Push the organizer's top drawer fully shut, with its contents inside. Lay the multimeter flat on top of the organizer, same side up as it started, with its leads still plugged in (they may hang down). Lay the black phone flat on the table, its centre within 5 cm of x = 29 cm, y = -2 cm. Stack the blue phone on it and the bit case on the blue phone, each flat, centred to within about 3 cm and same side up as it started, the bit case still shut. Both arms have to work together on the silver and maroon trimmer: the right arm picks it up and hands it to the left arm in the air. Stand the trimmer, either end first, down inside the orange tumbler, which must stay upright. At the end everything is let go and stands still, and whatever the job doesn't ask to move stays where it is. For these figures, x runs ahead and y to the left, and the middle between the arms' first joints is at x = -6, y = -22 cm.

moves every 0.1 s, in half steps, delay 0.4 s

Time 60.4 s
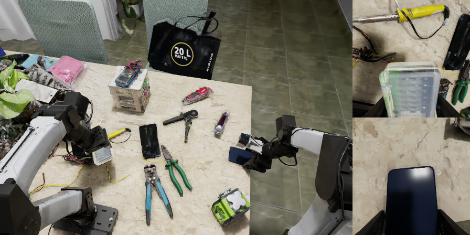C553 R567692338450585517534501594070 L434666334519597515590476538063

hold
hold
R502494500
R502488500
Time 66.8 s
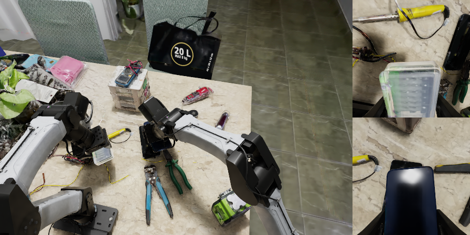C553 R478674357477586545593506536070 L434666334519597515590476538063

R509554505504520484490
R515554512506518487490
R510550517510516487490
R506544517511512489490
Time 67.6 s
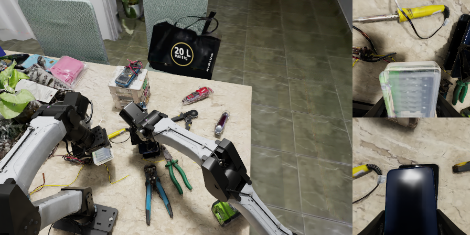C553 R469683360485588545598505521070 L434666334519597515590476538063

R502536516513508492490
R504536513513508492490
R507536511511508489490
R507534511511508489490
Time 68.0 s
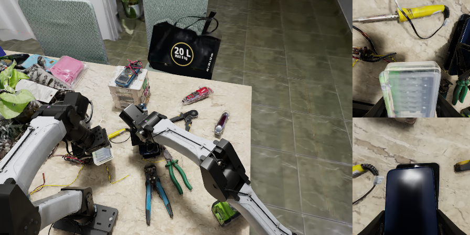C553 R468684360485588546598506521070 L434666334519597515590476538063

R507526511511508489490
R507524511511508489490
R506524513511508491490
R507522511511506491490
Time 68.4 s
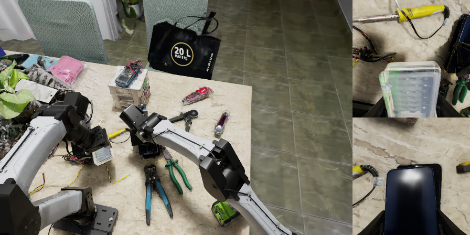C553 R468686360485587546598506521070 L434666334519597515590476538063

R507512511509506493490
R507504509507504495490
R507502505504502497490
R506500503
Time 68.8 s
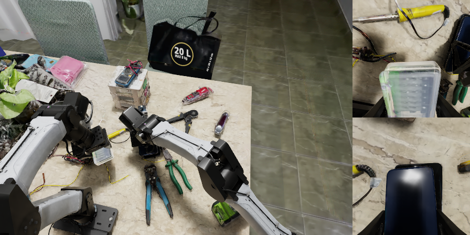C553 R468688361487587548598503519070 L434666334519597515590476538063

hold
hold
R502500496
R502500496
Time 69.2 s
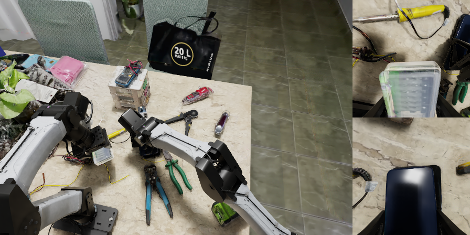C553 R468689362490585552598501517070 L434666334519597515590476538063

R502500496
R502500496
R502500496
R502500496
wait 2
R502500496
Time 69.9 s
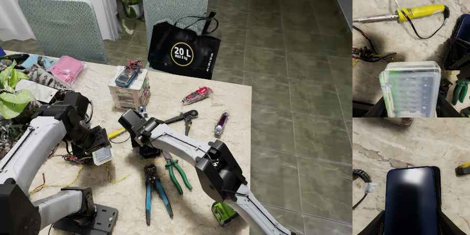C553 R468689362490585552598501517070 L434666334519597515590476538063

hold
hold
R502500498498500500519
R502500498498500500519
R502500498498500500517
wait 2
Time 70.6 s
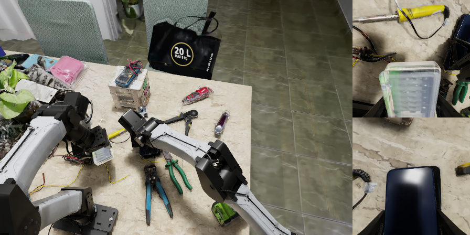C553 R468689362490585552598501518070 L434666334519597515590476538063

hold
R498482500
R498468500
R498442500
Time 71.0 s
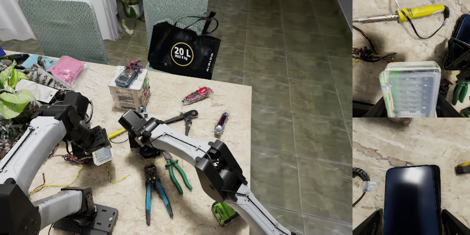C553 R469689362490585552598500518087 L434666334519597515590476538063

R493414505
R516408516503506506494
R542416521499512504494
R558436518496516501500
R573446530496520503490 L507500505
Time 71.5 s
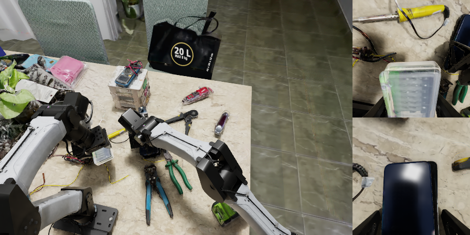C553 R469685361492587549598499518087 L434666334519597515590476538063

R579450532497524508490 L515502510500502502490
R583456531495524509495 L520504515499504504490
R558466522497518508500 L518504516
R555476523497518508490 L529504528501504506490
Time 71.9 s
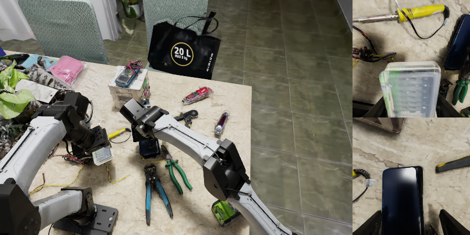C553 R477678362495588547599498513078 L434666334519597515589476538063

R560484522497520506490 L543504542501504508490
R574486522495522505494 L558506554501508510490
R552480519499518506500 L542500548503502506490
R559476526499520508492 L542502550505500509490
